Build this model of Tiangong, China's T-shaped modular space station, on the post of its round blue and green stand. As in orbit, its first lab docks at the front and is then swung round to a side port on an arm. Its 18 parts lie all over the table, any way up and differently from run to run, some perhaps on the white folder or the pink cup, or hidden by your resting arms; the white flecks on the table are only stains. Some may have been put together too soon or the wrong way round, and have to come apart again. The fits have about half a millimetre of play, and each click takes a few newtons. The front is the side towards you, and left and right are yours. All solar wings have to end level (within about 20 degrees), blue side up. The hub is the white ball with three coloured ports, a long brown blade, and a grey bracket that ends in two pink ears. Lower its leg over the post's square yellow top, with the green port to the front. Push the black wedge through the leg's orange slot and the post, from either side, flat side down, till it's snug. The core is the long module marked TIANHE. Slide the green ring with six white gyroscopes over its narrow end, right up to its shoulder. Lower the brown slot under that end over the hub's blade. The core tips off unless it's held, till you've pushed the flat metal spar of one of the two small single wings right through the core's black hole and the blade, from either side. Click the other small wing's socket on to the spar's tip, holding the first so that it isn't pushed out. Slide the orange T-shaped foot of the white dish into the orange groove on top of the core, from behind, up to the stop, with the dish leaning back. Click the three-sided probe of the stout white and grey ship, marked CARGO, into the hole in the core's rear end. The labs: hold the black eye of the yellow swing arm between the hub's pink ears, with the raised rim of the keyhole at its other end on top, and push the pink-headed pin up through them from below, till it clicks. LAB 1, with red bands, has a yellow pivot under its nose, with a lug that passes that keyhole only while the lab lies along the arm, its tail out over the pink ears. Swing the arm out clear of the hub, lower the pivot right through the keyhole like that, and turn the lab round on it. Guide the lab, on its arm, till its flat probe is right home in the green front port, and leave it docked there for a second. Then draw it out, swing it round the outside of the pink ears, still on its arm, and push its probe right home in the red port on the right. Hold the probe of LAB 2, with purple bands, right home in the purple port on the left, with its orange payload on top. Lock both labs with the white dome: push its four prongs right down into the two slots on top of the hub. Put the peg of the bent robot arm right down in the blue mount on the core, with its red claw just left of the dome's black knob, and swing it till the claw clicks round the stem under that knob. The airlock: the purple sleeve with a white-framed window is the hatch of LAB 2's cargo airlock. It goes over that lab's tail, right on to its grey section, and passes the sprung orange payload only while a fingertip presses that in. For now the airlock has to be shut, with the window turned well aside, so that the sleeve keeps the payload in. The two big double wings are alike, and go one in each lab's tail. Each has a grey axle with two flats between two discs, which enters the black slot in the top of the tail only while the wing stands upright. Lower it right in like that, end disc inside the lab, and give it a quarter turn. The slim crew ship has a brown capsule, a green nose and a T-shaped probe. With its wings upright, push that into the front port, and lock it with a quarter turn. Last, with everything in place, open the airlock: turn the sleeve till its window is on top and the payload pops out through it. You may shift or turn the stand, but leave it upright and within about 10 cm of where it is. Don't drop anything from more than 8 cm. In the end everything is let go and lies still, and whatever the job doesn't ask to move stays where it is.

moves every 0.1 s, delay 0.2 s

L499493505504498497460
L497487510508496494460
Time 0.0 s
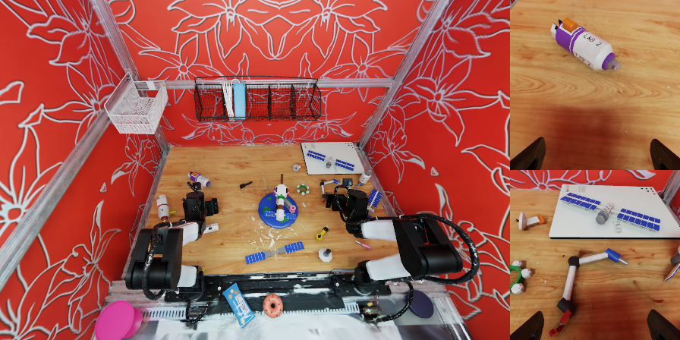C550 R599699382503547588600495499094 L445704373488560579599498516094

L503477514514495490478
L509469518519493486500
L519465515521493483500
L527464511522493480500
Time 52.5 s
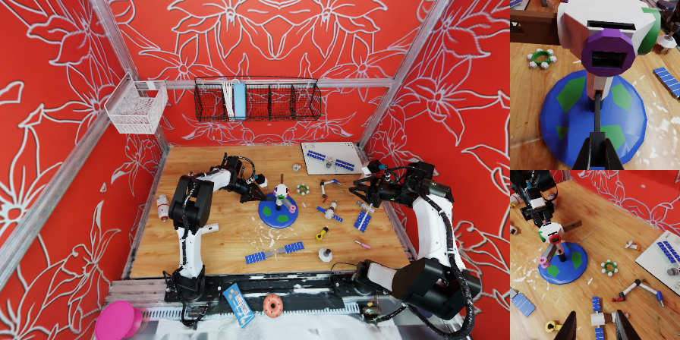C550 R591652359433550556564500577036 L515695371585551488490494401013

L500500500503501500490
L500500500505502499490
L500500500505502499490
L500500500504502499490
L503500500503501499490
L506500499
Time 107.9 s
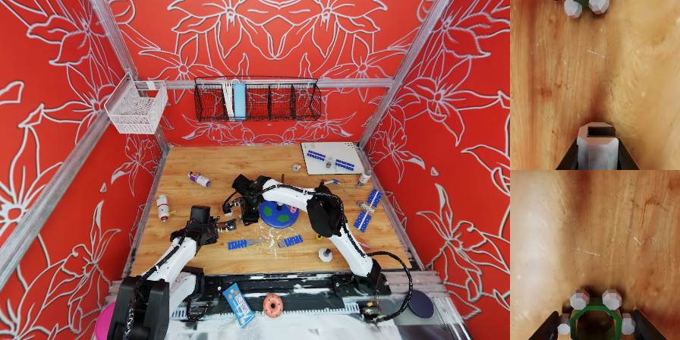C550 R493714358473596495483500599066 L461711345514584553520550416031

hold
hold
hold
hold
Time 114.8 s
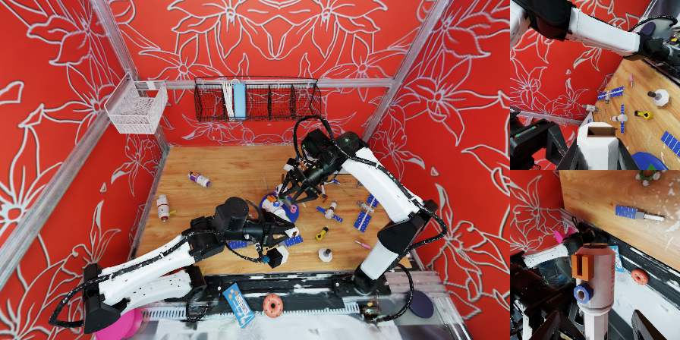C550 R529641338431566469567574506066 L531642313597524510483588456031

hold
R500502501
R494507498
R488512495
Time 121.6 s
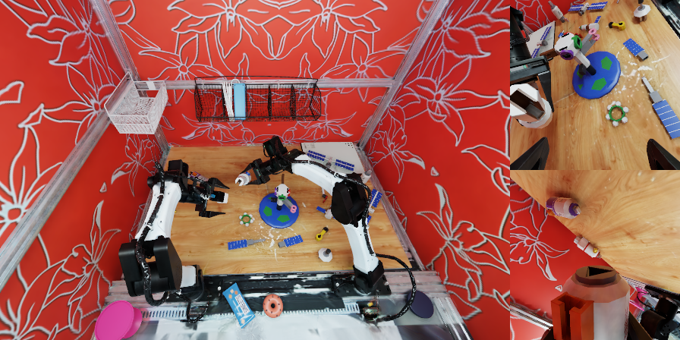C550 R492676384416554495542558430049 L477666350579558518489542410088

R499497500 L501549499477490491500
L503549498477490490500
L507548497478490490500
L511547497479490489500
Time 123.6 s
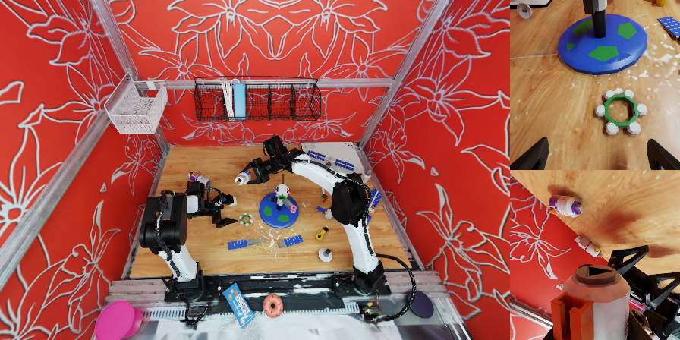C550 R492675384416553495542559431049 L483706362582553521518512402088

L507508475487502494500
L507508475487502494500
L507508475488502494500
L506507477489502495500
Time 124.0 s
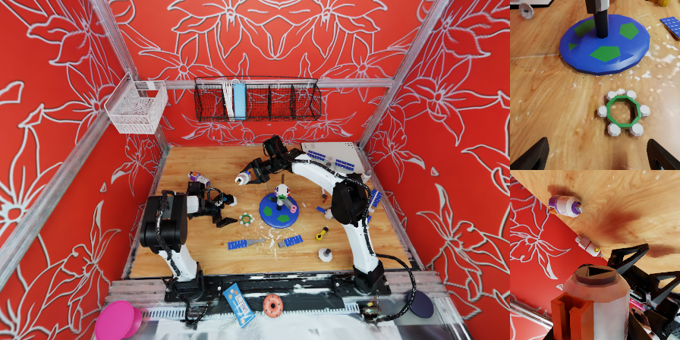C550 R492675384416553495542559431049 L483706362582553522518511402088

L505505483491501496500
L503501491495501498500
L501500496
hold
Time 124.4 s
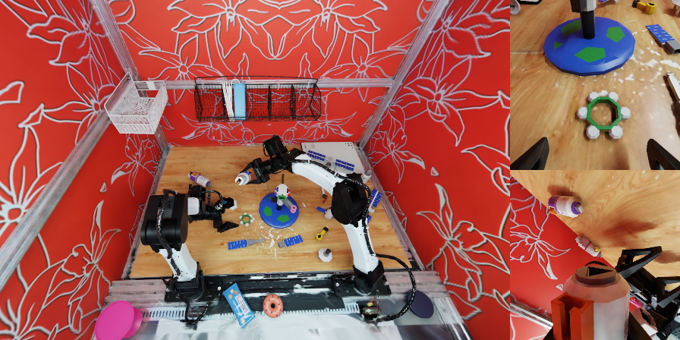C550 R492675384416554495542559431049 L485708357585550516517502402088

hold
hold
hold
hold
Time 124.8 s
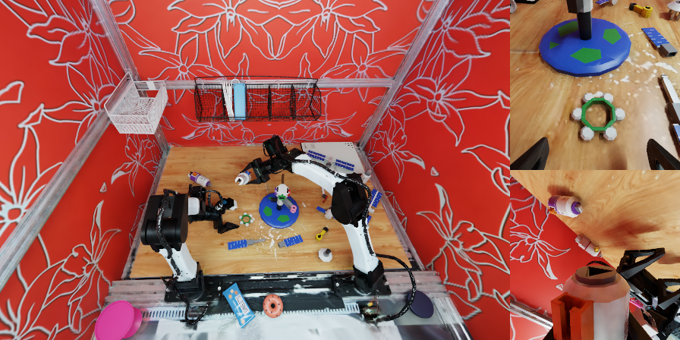C550 R492675384416554495542559431049 L485708355585550515517500401088

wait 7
L508505502
L515510502
L516511501
L515511502
L511509506500496501500
L510508507501496501500
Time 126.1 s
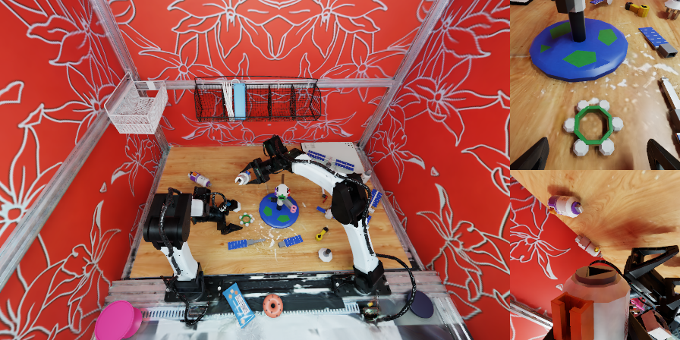C550 R492675384416554495542559431049 L489710355586549513514500401088

L506507506500496502500
L505507507500497502500
L505506507500497502500
L507508505500497502500
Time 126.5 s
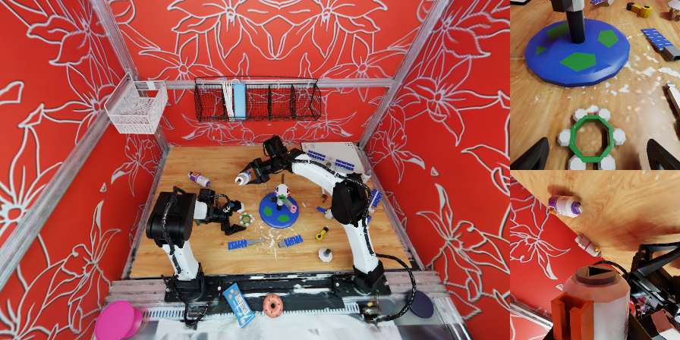C550 R492675384416554495542559431049 L493712355586549513515500401088

L507507505501497502500
L505506505501497502500
L502505506501497502500
L500504505500497502500
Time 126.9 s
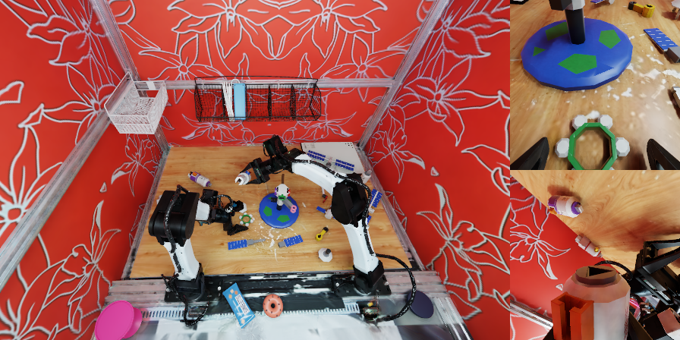C550 R492675384416554495542559431049 L495713356586548513515500401088

L500503504500498502500
L500503503
L499503503
L499502503
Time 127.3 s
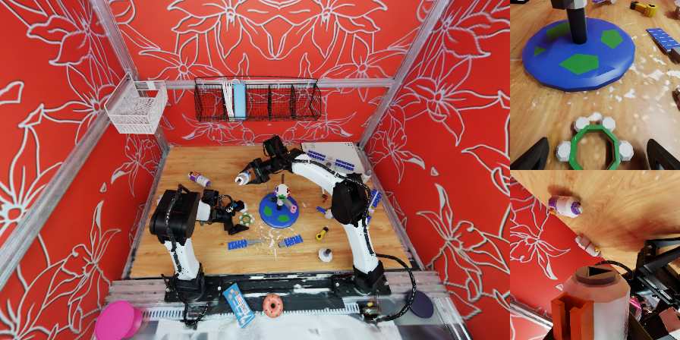C550 R492675384416554495542559431049 L496714356586549514516500401088

L499501502
hold
hold
hold
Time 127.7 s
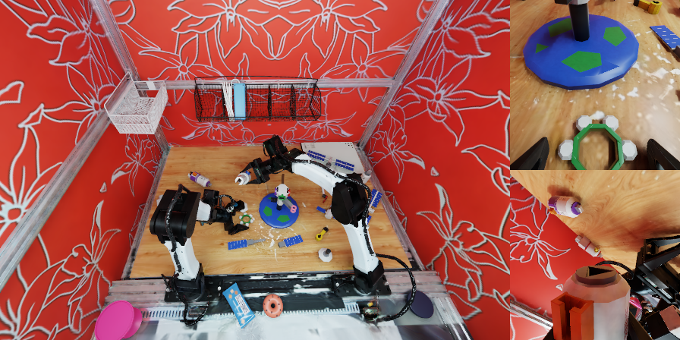C550 R492675384416554495542559431049 L495714357585550515517500401088

L501500500500500500460
L501500500500500500460
L500500500500500500460
L500500500500500500460
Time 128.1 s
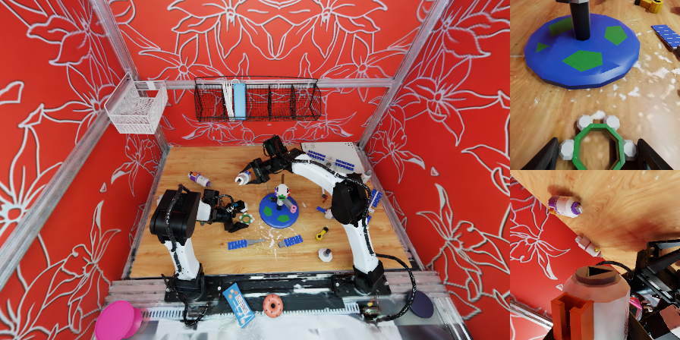C550 R492675384416554495542559431049 L495714357585550515517501402068

L500500500500500500460
L500500500500500500460
hold
hold
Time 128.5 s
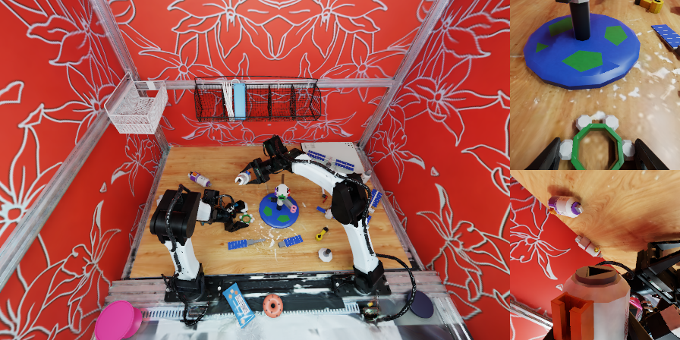C550 R492675384416554495542559431049 L495714357585550515517501402066

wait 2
R501500500 L500495500
R501501501 L500490500
L500483499
L500475500
L500473499
L500475498502500499490
L500480497
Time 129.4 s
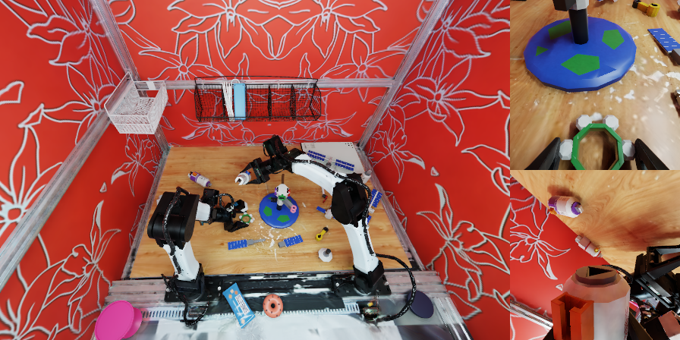C550 R492675384416554495542559431049 L495711356585551515517500402066

L500483495503500499490
L500486492
L500488489502500499490
L500487487502500499490
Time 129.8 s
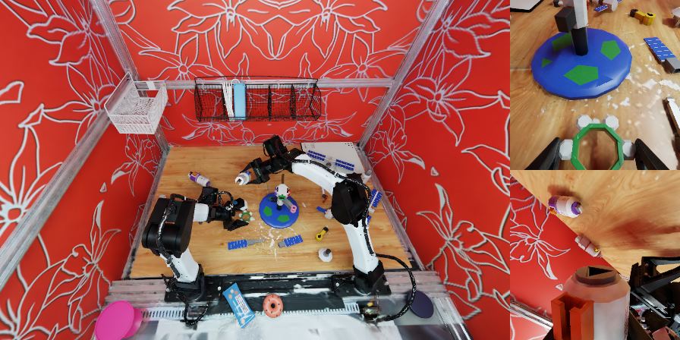C550 R492675384416554495542559431049 L495707355585550516517503402066

L500485486503500498490
L500478483506501498490
L500473479508501497490
L500469477509501496490
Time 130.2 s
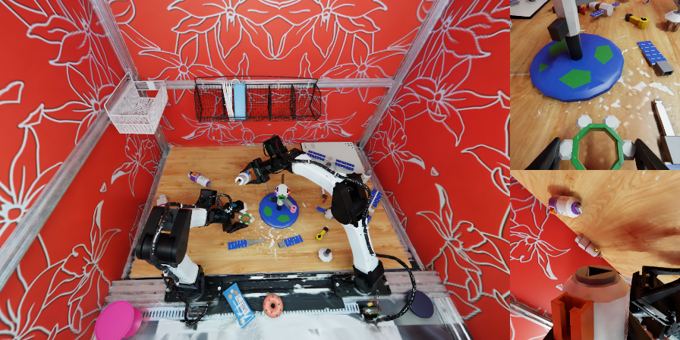C550 R492675384416554495542559431049 L495704352585549518518505402066

L499467476509501496490
L498467479509501496490
L497467480509501496490
L497467482509501496490
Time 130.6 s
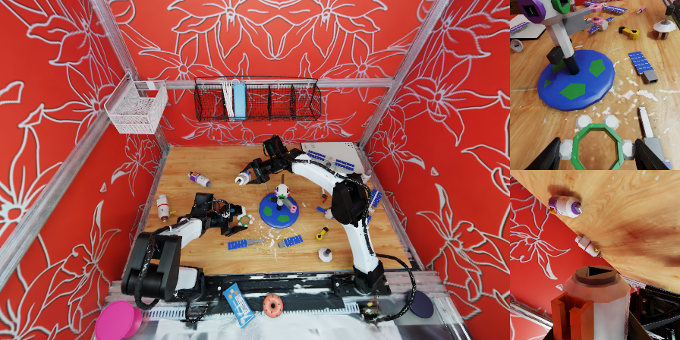C550 R492675384416554495542559431049 L495694346586545524518517403066

L498467482508502496490
L498466486509502495490
L497465489509502495490
L496463495511502496490
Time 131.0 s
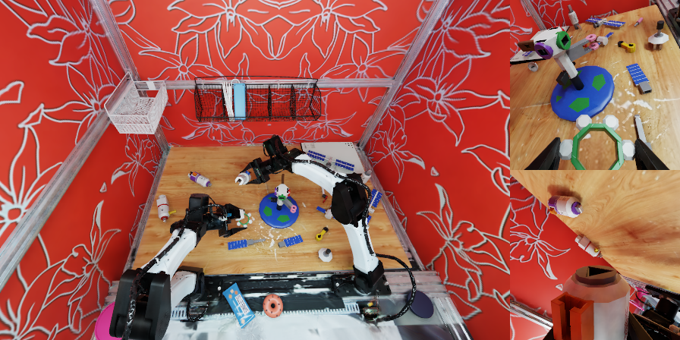C550 R492675384416554495542559431049 L494684341587539529518529406066

L496459500512503496490
L496455506515503496490
L496453510517503496490
L496454512517503497490
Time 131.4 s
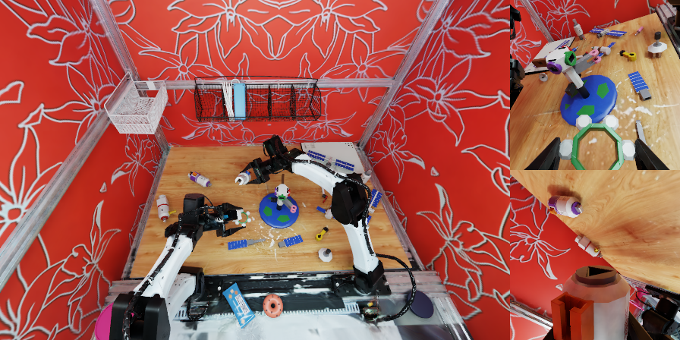C550 R492675384416554495542559431049 L493676340588535532519536409066

L496454515517504497490
L497455519517504497490
L497459521517504497490
L497463519516503498490
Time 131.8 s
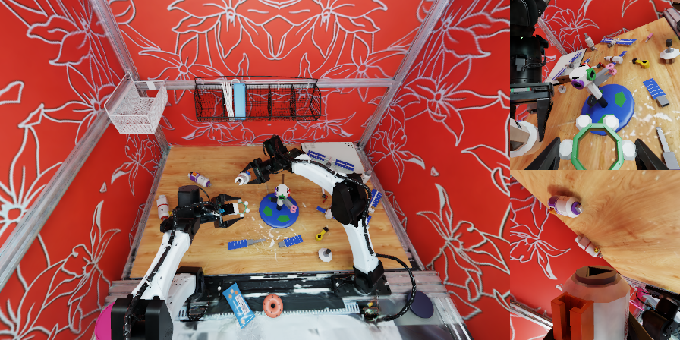C550 R492675384416554495542559431049 L492665345589529536519547414066

L497464519517503498490
L497466517516503498490
L497469516515502498490
L497471515514502499490
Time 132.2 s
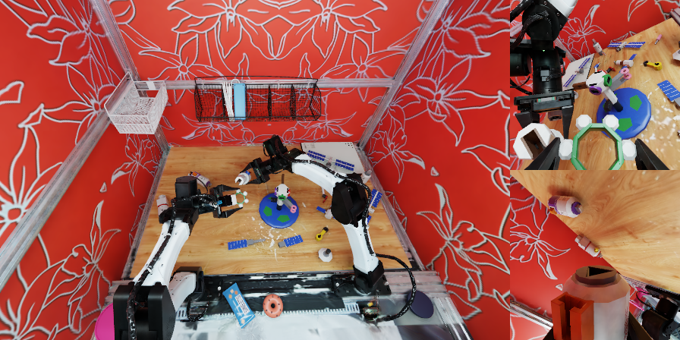C550 R492675384416554495542559431049 L491659351590525537518554418066

L497471515513502499490
L497472516513502499490
L497474515512502499490
L498477512511502499490
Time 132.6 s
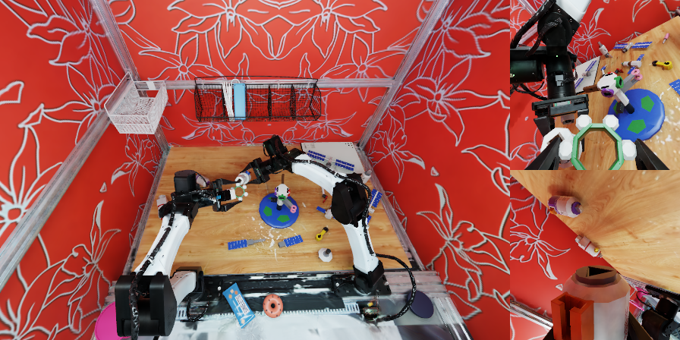C550 R492675384416554495542559431049 L490656356590523537518558421066

L499480510510502499490
L500483509510502499490
L501485509509502499490
L501486509509502499490
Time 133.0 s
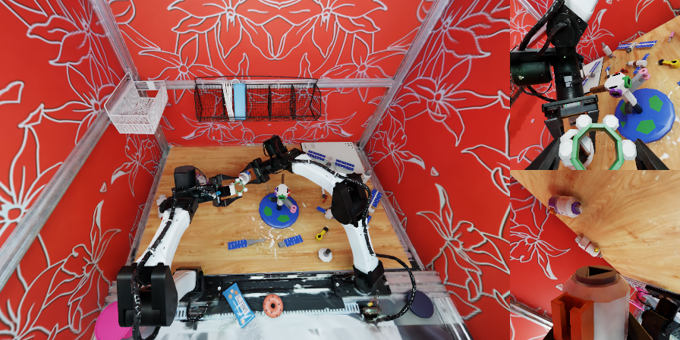C550 R492675384416554495542559431049 L490655359590521538518561423066

L501488510508501499490
R499500498 L501488509508501500490
R499500498 L500488507507500500490
R498500498 L499488506506499500490
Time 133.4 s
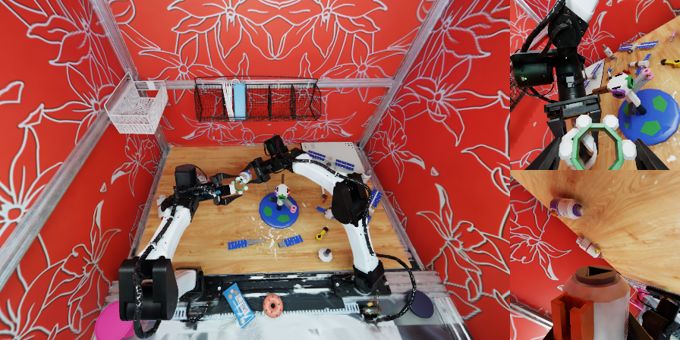C550 R493675385416554496541559431049 L490655361591519536517563424066

R498500497 L498488505505499500490
R498500497 L498488505505499500490
R498500498 L499489505505499500490
R498500498 L499489504504499500490
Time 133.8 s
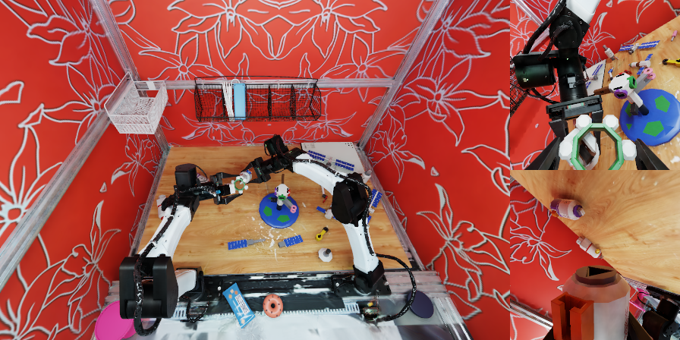C550 R493675386416554496541559431049 L490654361591519536517564425066

L499491503503499500490
L499494502
L500497500
hold
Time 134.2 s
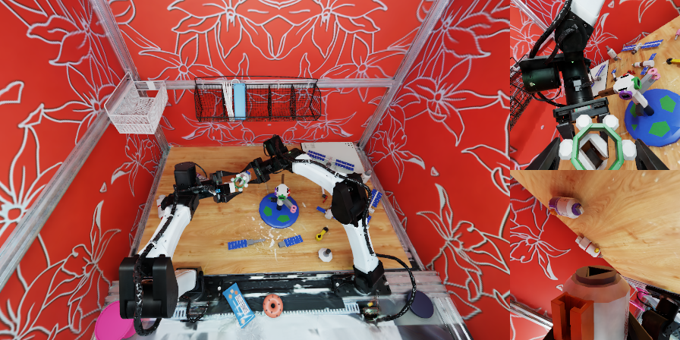C550 R492675385416554495542559431049 L490652362591518537517566427066

hold
L500498501
L499496502
L499497502
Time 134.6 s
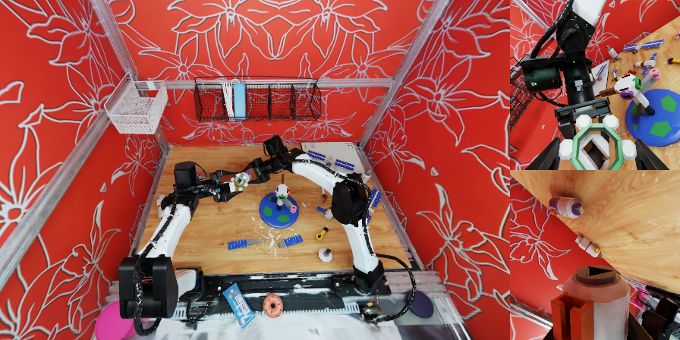C550 R492675385416554495542559431049 L490652362591518538517566427066

hold
L500503499
L500504499
L500504499
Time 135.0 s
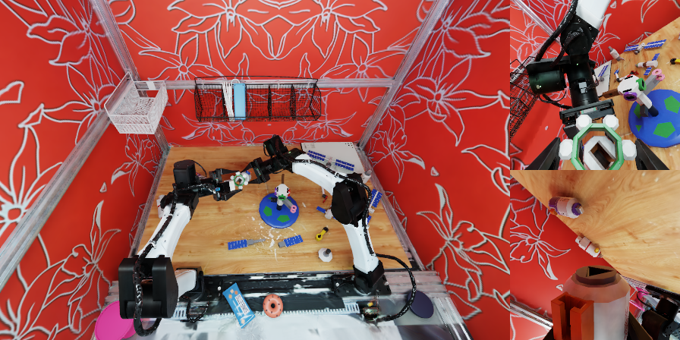C550 R492675385416554495542559431049 L490650363591517538517568428066

L500504499
L500503499
L500504499
L500503499
L500502499
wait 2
L500501501499500501490
